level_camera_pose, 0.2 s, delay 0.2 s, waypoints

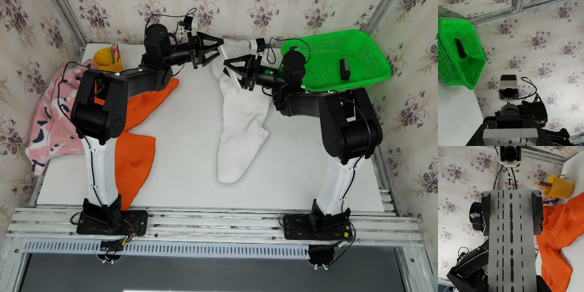R 35 599 567, -97 -6 25, 0 97 23, 37. L 8 583 635, 97 -6 22, 0 -97 -23, 37. Camera 839, 1 89 45, 100 -1 0
R509650392403494525500597523037 L502646409597494522500403477037

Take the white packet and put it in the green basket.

R508650392403493525499597523000 L502646409597495523501403477000
